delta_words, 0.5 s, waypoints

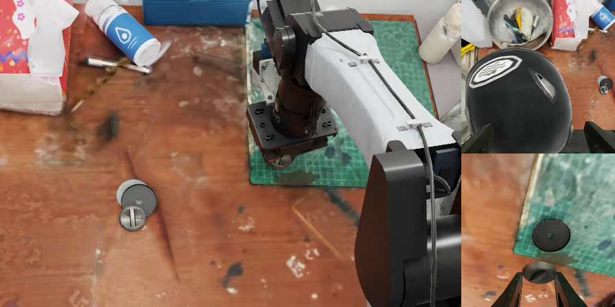R 152 737 364, 1 100 -4, 95 0 30, 34. L -294 498 257, -5 88 47, 100 2 7, 92. Camera 798, 10 89 43, 99 -11 0

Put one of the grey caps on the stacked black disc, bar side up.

R right 8 down 18 away 17 tipaway 1 ccw 1 close 15 L right 0 tipaway 0 open 1
